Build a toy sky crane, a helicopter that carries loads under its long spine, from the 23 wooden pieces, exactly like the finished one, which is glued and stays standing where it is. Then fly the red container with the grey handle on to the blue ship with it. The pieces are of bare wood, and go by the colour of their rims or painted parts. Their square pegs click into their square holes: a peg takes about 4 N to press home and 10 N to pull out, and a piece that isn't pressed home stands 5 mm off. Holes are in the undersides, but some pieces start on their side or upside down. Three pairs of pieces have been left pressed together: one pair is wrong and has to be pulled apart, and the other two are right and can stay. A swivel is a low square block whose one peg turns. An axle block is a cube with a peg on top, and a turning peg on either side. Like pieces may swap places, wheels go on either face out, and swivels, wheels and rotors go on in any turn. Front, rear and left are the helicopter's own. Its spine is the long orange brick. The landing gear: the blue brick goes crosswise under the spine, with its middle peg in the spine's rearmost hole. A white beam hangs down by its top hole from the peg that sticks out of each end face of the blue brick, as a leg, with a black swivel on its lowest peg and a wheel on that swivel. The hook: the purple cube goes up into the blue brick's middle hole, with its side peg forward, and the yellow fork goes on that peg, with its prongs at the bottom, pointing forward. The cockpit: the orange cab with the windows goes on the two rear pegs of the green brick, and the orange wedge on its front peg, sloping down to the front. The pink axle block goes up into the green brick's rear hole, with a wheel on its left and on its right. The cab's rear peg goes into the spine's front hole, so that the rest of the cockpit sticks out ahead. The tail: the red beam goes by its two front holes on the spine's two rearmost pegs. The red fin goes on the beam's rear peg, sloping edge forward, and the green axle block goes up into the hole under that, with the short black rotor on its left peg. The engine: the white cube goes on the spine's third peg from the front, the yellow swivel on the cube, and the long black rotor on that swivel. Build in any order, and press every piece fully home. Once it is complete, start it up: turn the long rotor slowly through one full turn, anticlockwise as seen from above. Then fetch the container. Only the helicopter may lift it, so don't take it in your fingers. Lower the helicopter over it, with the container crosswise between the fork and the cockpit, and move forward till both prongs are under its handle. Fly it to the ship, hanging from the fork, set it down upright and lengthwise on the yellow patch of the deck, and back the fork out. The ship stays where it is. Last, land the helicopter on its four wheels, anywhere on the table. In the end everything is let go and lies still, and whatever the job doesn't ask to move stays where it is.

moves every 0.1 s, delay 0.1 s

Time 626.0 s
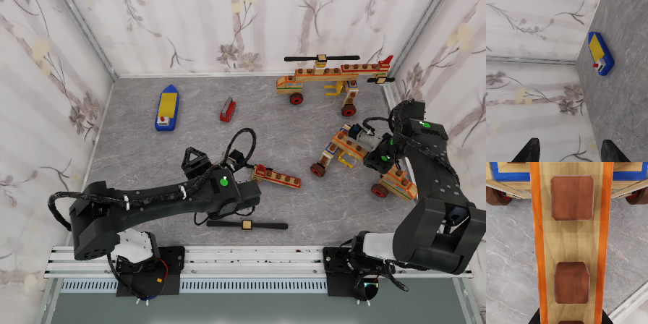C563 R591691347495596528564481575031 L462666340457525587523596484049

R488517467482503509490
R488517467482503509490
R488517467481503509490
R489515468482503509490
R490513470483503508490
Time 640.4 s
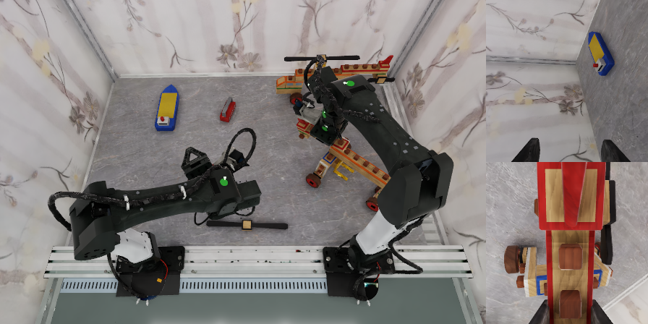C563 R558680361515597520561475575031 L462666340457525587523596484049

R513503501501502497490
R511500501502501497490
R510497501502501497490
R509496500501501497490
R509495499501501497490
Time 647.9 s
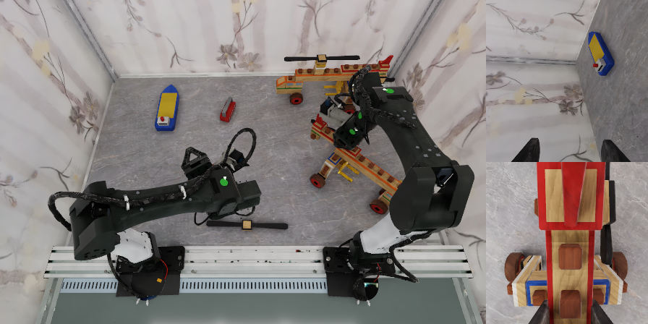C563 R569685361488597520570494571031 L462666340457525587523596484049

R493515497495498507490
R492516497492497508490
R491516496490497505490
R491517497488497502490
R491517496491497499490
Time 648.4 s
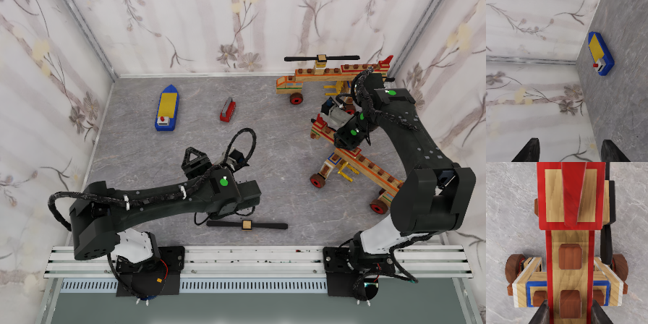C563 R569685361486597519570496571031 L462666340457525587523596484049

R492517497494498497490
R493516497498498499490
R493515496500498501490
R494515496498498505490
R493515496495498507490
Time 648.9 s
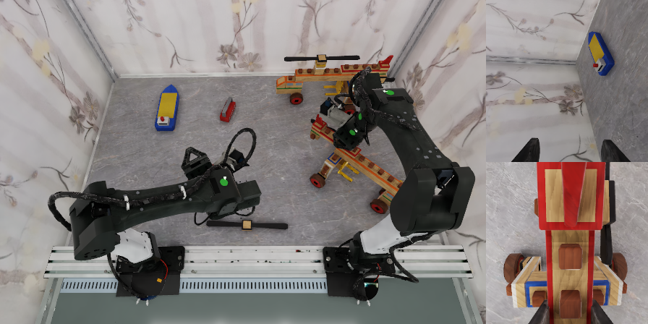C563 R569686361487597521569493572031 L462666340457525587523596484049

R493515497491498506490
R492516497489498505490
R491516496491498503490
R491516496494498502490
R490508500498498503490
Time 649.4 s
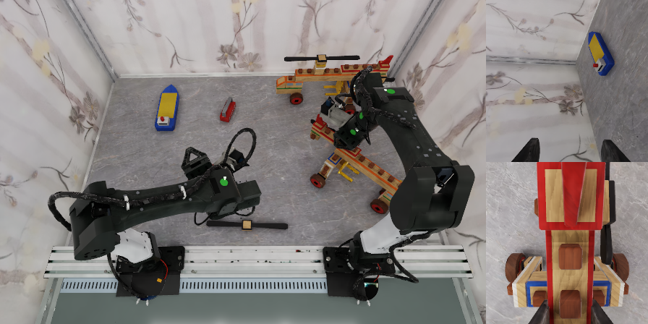C563 R569686361486597519569496572031 L462666340457525587523596484049

R490500504501498503490
R490497505502498504490
R490494507503498504490
R490494507503498504490
R490495507503498504490
R490495506503498504490
R490495506503498504490
R490495506503498504490
R490497507502498504490
R490498506502498504490
R490498506502498504490
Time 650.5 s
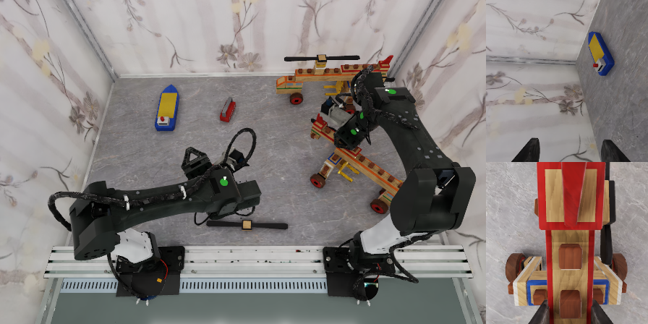C563 R569685361486597520569495572031 L462666340457525587523596484049

R491498506501498504490
R492498505501499503490
R494499503
R497499501
hold
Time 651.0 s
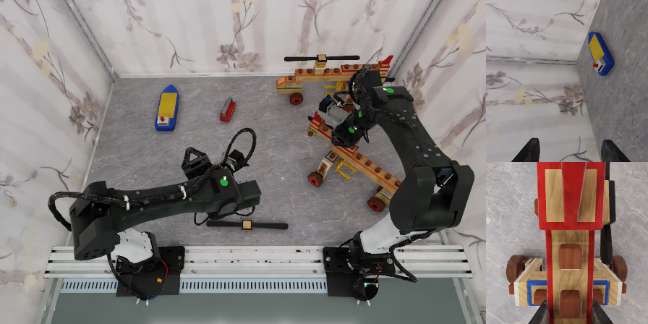C563 R567684362484596521569496573031 L462666340457525587523596484049

hold
hold
R501509497496500500490
R502518495493501500490
R502520494493501500490
R504521492492501499490
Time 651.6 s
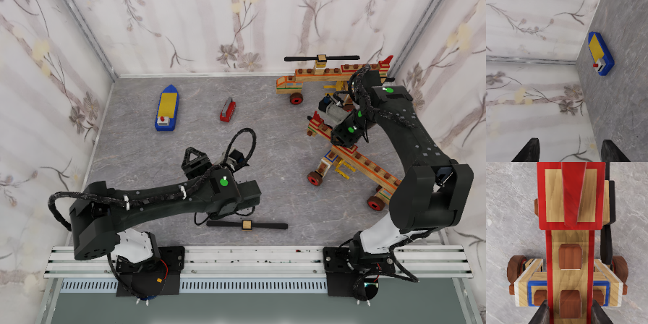C563 R567685363482596521568497573031 L462666340457525587523596484049

R505521491490501500490
R506521490488501501490
R506521490488501498490
R505521489489501493490
R507520488493501491490
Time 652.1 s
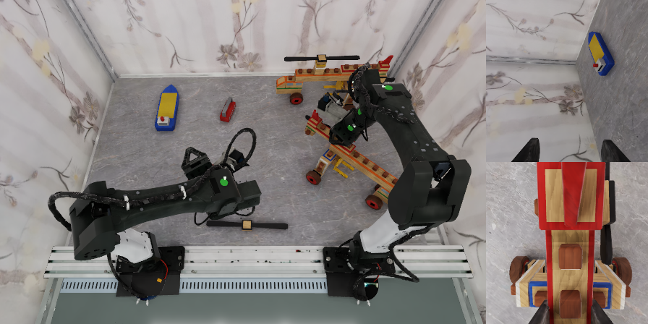C563 R566685364480596519569500573031 L462666340457525587523596484049

R509519487497501491490
R510518487498502495490
R510517487499502500490
R510517487493501502490
R509518487489501503490
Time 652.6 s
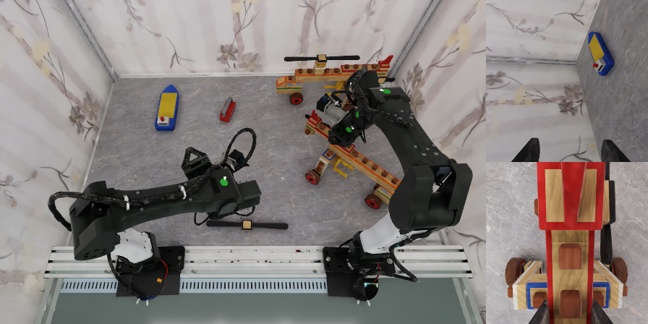C563 R565685364481595524569495573031 L462666340457525587523596484049

R507519487486501500490
R507520487484500496490
R507520486488500492490
R509519487493501489490
R509518487498501491490
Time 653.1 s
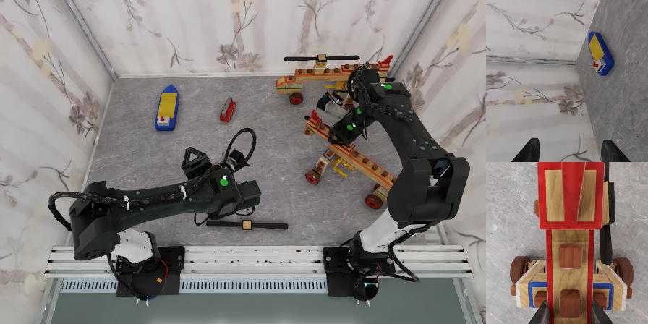C563 R565686364479596518568501573031 L462666340457525587523596484049

R510516487500501494490
R510516486498502499490
R510516487494501502490
R509517486489501502490
R508519486485501500490
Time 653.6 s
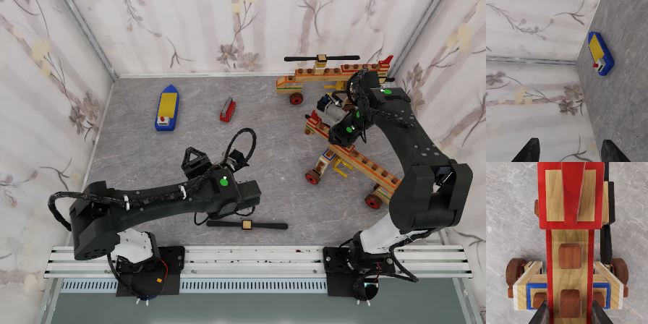C563 R565685364480595523568497573031 L462666340457525587523596484049

R507519486488501497490
R507519486491501494490
R507510490496501495490
R507502494500501496490
R507498495501501496490
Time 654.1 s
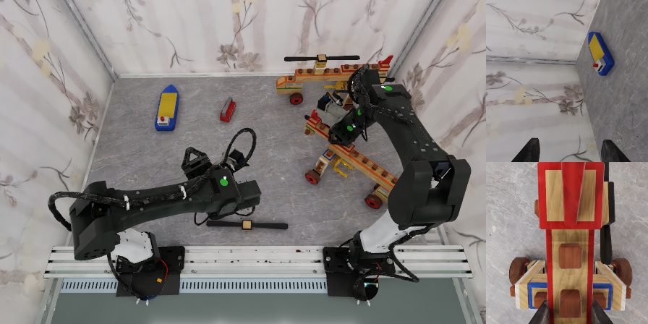C563 R565685364478596520569500573031 L462666340457525587523596484049

R506496497502501496490
R506499497501501496490
R506499497501501496490
R506499497501501497490
R506499497500501497490
R506499497501501497490
R506500497500501497490
R506500497500501497490
R506500497500501497490
R505501497
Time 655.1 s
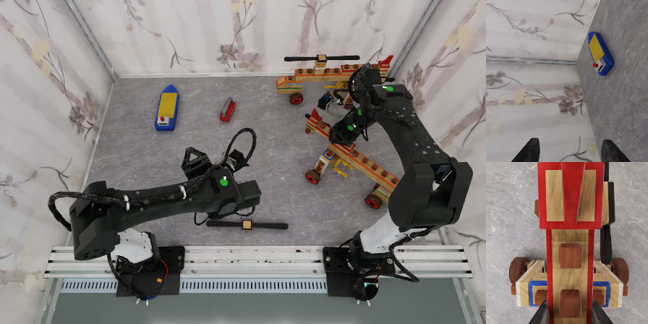C563 R566684364479595522568498573031 L462666340457525587523596484049

R505501497
R503502497
R502502498
R502502498
R501502498
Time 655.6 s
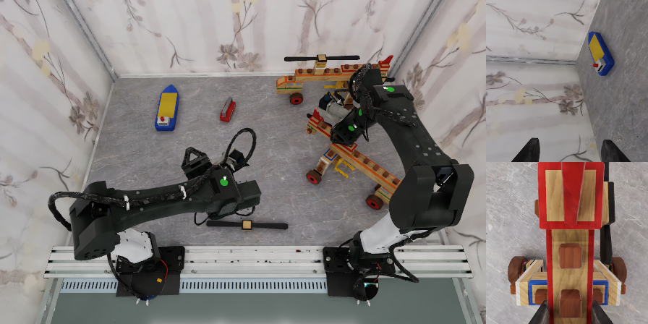C563 R566684364481596523569496572031 L462666340457525587523596484049

R501502498
R500502498
R500501498
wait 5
R501511497496501500490
R502520495493501499490
R502522494492501499490
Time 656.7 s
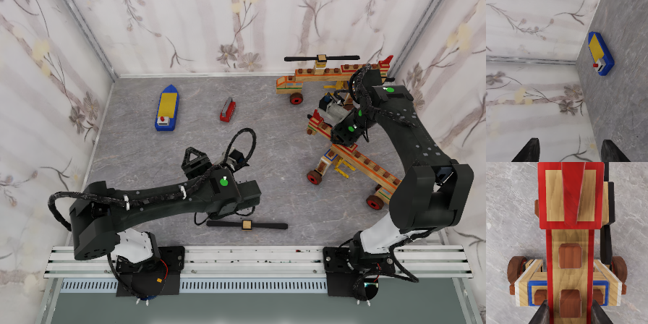C563 R567684364482596522569496572031 L462666340457525587523596484049

R501522494492501499490
R502521494489501502490
R502521494487501504490
R501521494487501499490
R500521494488500494490
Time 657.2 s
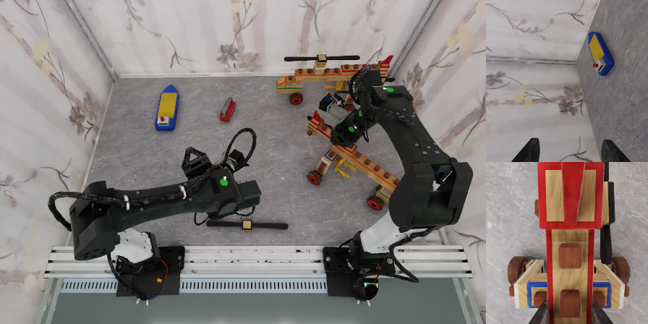C563 R567685364481596520569499572031 L462666340457525587523596484049

R501519494494500492490
R502516494500501492490
R504515494501502498490
R504514493501502503490
R503515496494502506490
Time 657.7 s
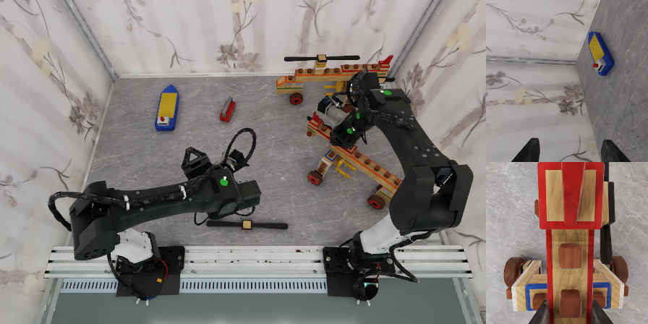C563 R567686363484596524568494573031 L462666340457525587523596484049

R500516496489501508490
R497517498486501504490
R496518499484501500490
R497518497489501494490
R500518495493501490490
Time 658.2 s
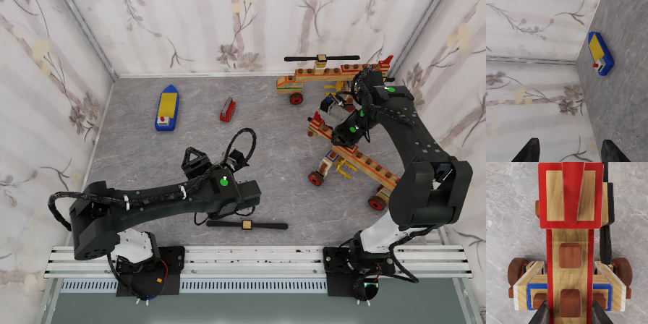C563 R567686364480596519569500573031 L462666340457525587523596484049

R501516494499502493490
R503515493502502497490
R503514493499502503490
R502514496495502508490
R500516497489501507490
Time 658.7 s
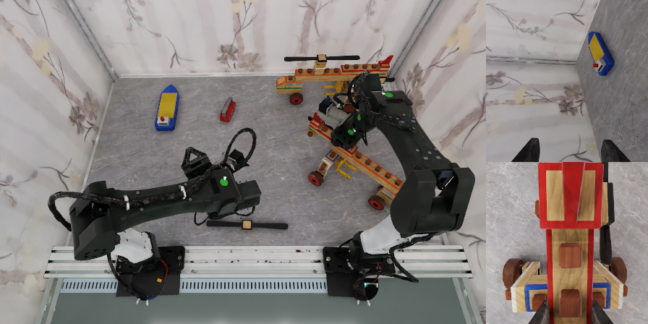C563 R568686363483596524569494572031 L462666340457525587523596484049

R498517497484500505490
R496516498488500501490
R497516496493501497490
R498508498499501497490
R497499502502501498490
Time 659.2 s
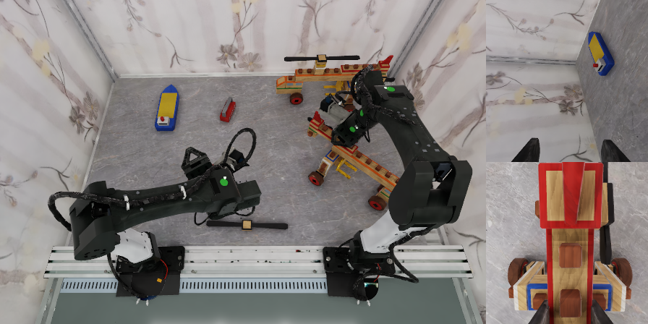C563 R568686363480596520569499572031 L462666340457525587523596484049

R497495504502501500490
R497491506503501501490
R497491506503501501490
R497491506503501501490
R497491506503501501490
R497491506503501501490
R497491506503501501490
R497492506503501500490
R498493505
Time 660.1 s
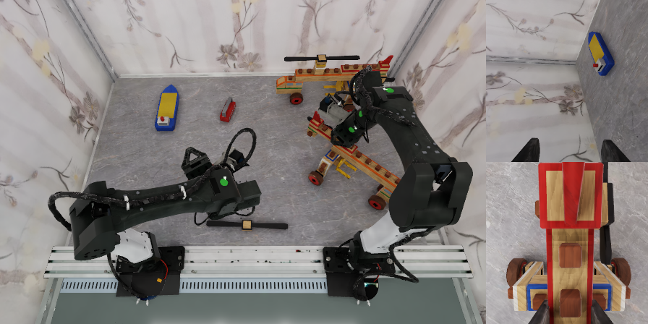C563 R567685364481596521569498572031 L462666340457525587523596484049

R499495504
R500497502
R501498502
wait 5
R500504500
R499508500
R498508501
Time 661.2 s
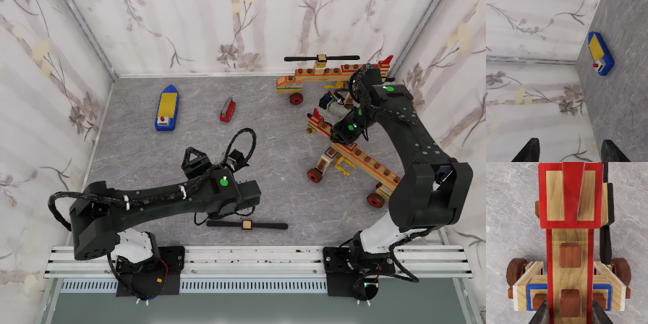C563 R567684365481595524570496572031 L462666340457525587523596484049

R496508501
R493508502
R490509504497500500490
R487509509497500501490
R485508514497501501490
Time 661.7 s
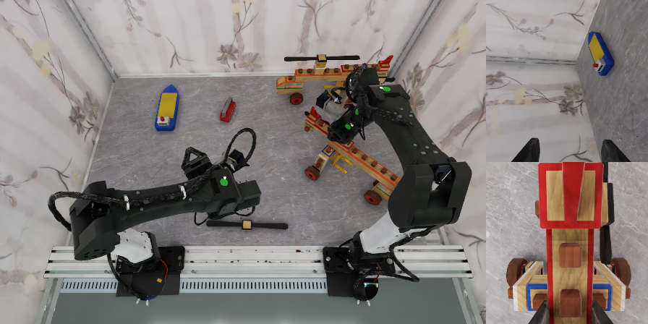C563 R564684367481595525569495572031 L462666340457525587523596484049

R484508517
R484507516
R485507515
R487508513
R491508510497501499490
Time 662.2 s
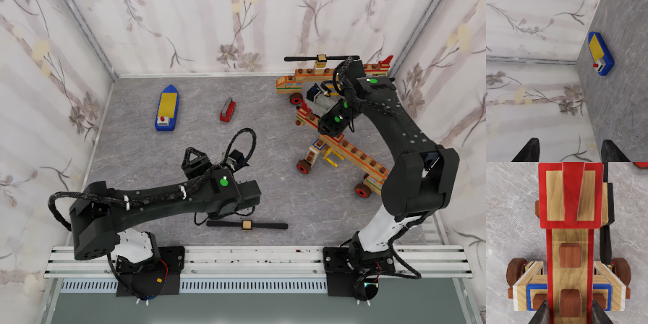C563 R558684373480595525569495572031 L462666340457525587523596484049

R494509507497501499490
R497509503497501499490
R499509500497501499490
R500509499497501500519
R500509499497501500519
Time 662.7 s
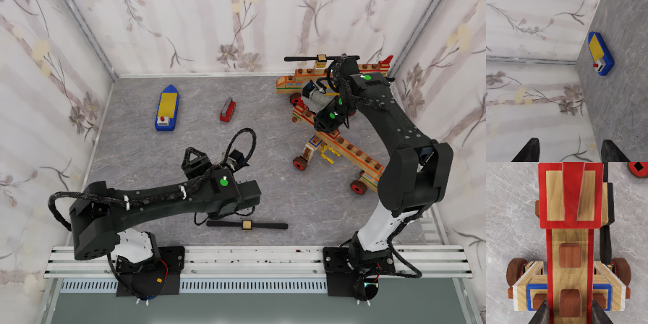C563 R556684375481595525569495572032 L462666340457525587523596484049

R500509499497500500518
R499511498496500500500
R499512497496500500500
R499512497496500500500
R500511497496500500500
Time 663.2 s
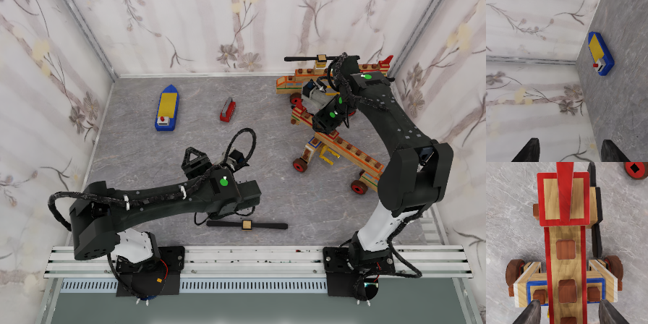C563 R556683376481595526569494572049 L462666340457525587523596484049

R502499494496500500500
R505484491
R506472490
R507465491
R506475491
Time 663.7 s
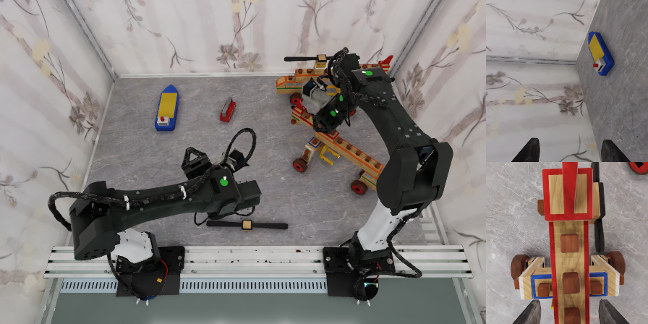C563 R556680375482596523570496572049 L462666340457525587523596484049

R505485491
R504491493
R502491495
R502490498
R502490499502499501500
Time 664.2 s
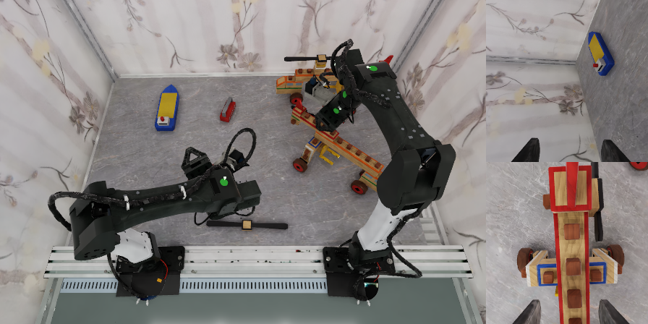C563 R557678373482596521570498571049 L462666340457525587523596484049

R501491499503499501500
R500493499
R499494498
R500496499
hold
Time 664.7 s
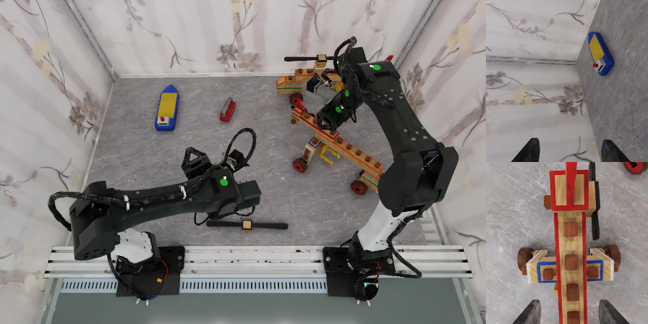C563 R557675373482596523569496572049 L462666340457525587523596484049

hold
hold
hold
hold
hold
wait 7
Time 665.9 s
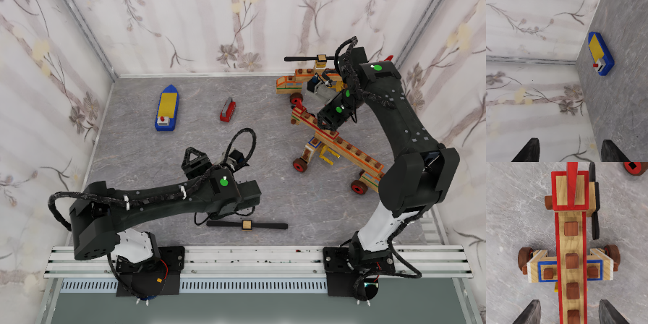C563 R557675373481595523569496572049 L462666340457525587523596484049

hold
R507491495499500500508
R513481491499499499508
R524483482498498499505
R530487475499497499500
R530495471498496499500
R523509471497496499500
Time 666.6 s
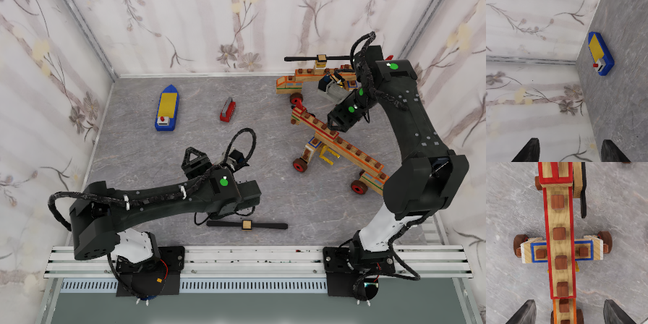C563 R566672369482596523570496571057 L462666340457525587523596484049

R514517478496495499500
R510521484497495499500
R507516491499496500500
R505511495501496500500
R503508499
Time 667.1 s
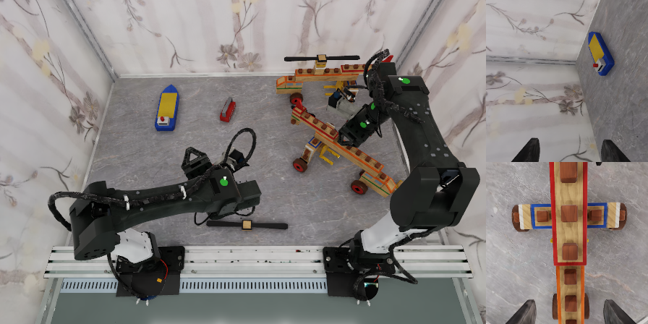C563 R573679360483597518568499573057 L462666340457525587523596484049

R499507501
R498508501
R498508501
R497508501
R497507501
